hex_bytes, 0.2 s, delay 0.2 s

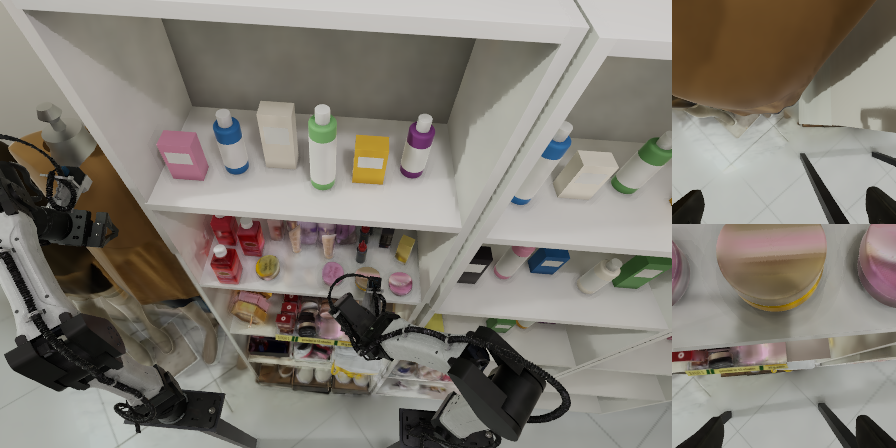R 102 923 351, 8 81 58, 99 2 -16, 76. L -493 653 426, 6 88 47, 100 -2 -9, 94. Camera 1315, 2 82 57, 100 -2 0

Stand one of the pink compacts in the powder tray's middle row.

8E08C88657EA7F980C2EF800800800800800800000
